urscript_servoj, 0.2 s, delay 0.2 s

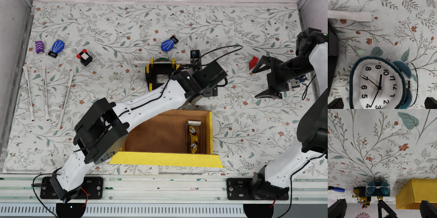R joints -15 112 88 -76 -30 72, 340 -309 101, 0 52 -86, -100 0 0, 90. L joints -55 129 105 -40 -16 -52, 346 -111 75, 48 -20 -85, -4 -98 21, 88. Camera -6 11 867, 31 -1 -95, 1 -100 1
servoj([-0.2674, 1.9536, 1.5358, -1.3252, -0.5287, 1.2643]) # right
rq_move(1) # right
servoj([-0.9602, 2.2479, 1.8368, -0.6963, -0.2714, -0.9154]) # left
rq_move(9) # left

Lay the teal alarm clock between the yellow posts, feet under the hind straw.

rq_move(0) # right
servoj([-0.9585, 2.2529, 1.8171, -0.6956, -0.2652, -0.9135]) # left
rq_move(8) # left
